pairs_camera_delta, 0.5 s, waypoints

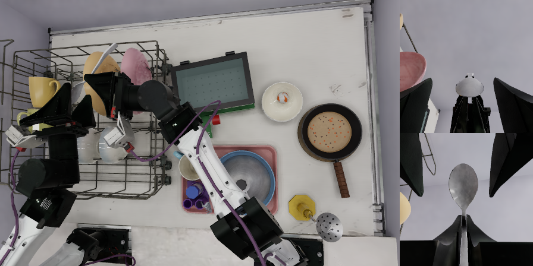R -245 -115 597, -100 -4 9, -9 -12 -99, 6. L -285 -84 605, -16 -97 16, -7 -16 -99, 83. Camera 876, -19 -8 -98

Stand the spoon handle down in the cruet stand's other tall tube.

R: grip=-6 | L: position x=+2 y=-4 z=-7 rotation rx=+1.9 ry=+0.8 rz=+0.0 grip=-41
